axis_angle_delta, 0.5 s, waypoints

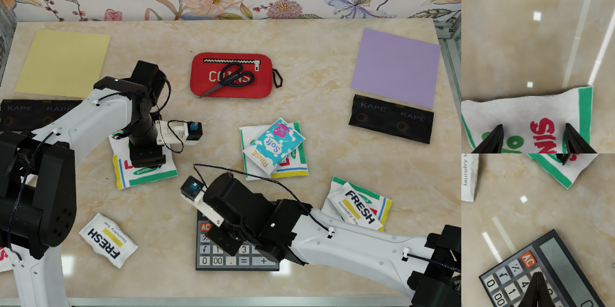R 223 37 70, 30 46 -84, 84 -54 0, 0. L 390 175 24, 5 -6 -100, -99 -14 -4, 60. Camera -8 1 864, 42 1 -91, 0 -100 -1

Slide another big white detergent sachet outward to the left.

right position: 0.0 0.0 0.0; rotation: -0.13 -0.56 0.82 0.1
left position: -2.7 9.3 -1.9; rotation: 0.67 0.67 0.33 4.2; gripper: 6.0
